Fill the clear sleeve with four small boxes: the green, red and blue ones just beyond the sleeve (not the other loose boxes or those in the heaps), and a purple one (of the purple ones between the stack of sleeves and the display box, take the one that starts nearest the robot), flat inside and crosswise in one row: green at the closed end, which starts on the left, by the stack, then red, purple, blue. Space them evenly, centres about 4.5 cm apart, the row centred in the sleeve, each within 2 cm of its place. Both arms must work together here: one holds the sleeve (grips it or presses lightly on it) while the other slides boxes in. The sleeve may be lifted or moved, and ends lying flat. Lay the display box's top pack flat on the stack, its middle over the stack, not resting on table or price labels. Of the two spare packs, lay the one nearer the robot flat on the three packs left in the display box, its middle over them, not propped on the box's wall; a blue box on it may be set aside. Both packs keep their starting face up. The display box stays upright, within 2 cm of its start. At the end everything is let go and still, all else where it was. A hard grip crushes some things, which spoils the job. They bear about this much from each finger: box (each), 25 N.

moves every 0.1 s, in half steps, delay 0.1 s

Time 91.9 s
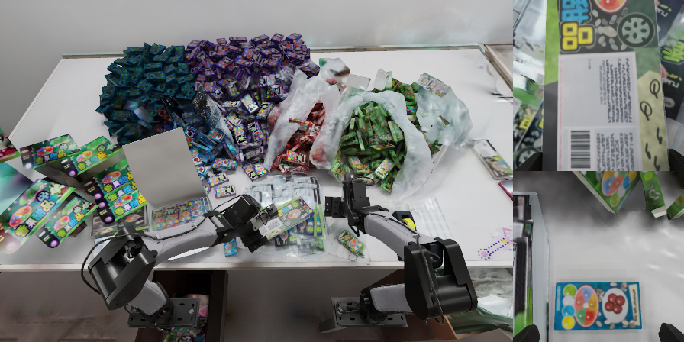C556 R570719362505582558600500492092 L499716337545585528546505411086

hold
hold
R498518498498496500500
R496534498
R496540498
R496534500
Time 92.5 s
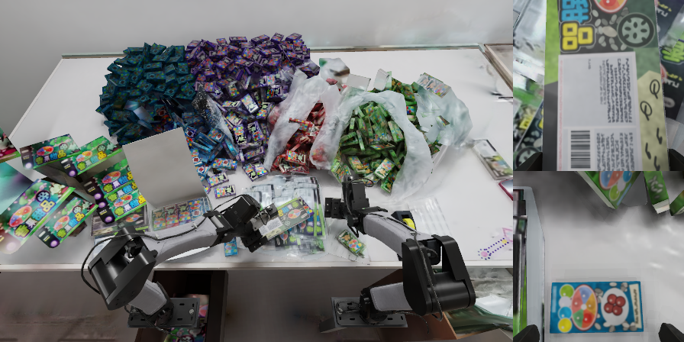C556 R571723361505583556600499492092 L499716337545585528546505411086

R494522508504494502500
R494518510506494502500
R494510508506494502500
R492504506504494502500
R492500504502494500500
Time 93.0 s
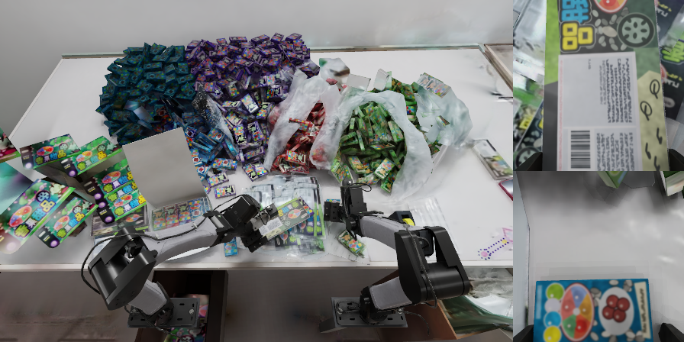C556 R571728361505582557600500491092 L499716337545585528546505411086

R492500502500494500500
R492500502500494500500
R492500502500494500500
R492500502500494502500
R494500500
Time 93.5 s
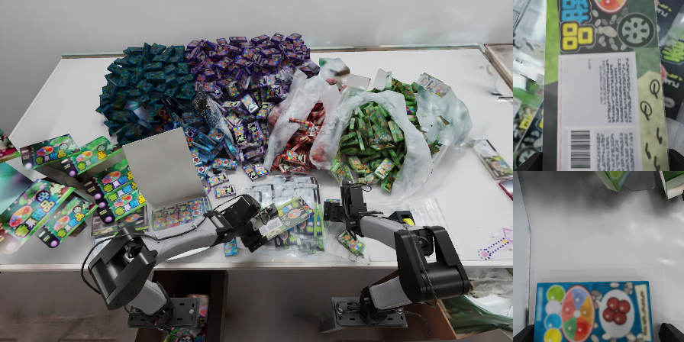C556 R571728362505582557600499492092 L499716337545585528546505411086

R494500500
hold
hold
hold
hold
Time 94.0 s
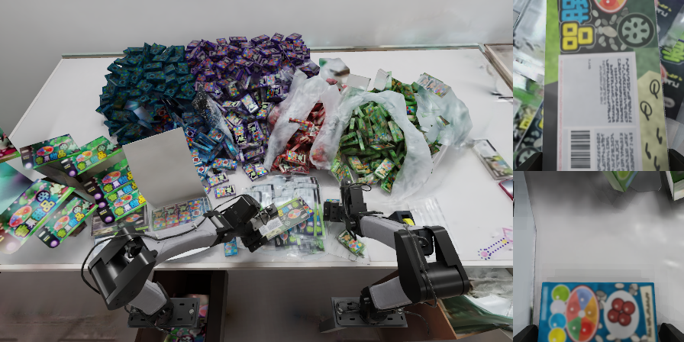C556 R570728362503582557600500494092 L499716337545585528546505411086

hold
R500500500500500500485
R500500500500500500485
R502500500500500500492
hold
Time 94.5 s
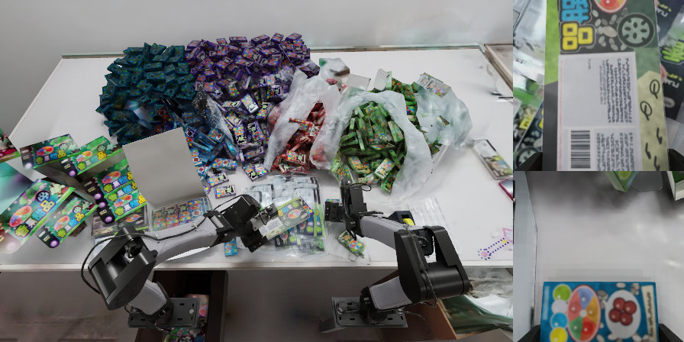C556 R570728362503582557600500494080 L499716337545585528546505411086

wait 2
R500500500500500500507
hold
R502484498
R502470498
R502450496
R502430496
R494426500502484500500
R486432503504468500500
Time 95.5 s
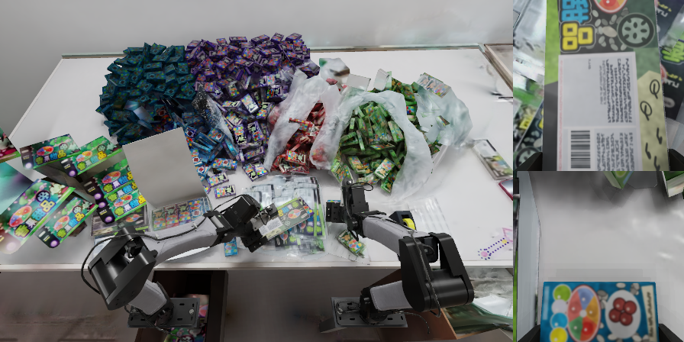C556 R571724360503583556600500495080 L499716337545585528546505411086

R480454503502442500500
R474470507500422500500
R467472514502406500500
R459472520504396502500
R453482516502390502500
